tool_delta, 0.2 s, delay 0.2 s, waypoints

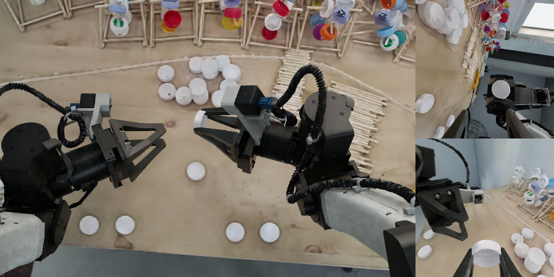R -4 568 210, -94 16 32, 33 8 94, 28. L -78 581 190, 88 17 44, 10 -98 18, 43. Camera 699, 0 95 31, 100 0 0

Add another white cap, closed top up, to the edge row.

R522494489504515491494 L490538513485487511500
